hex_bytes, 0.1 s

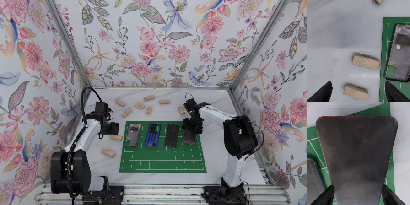R 233 858 477, -1 100 4, 96 2 -26, 71. L -251 789 438, -1 95 30, 100 1 1, 84. Camera 897, 0 77 64, 100 0 0

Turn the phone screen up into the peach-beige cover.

7FF8078197F87FA80549D8008008008047F97FF174
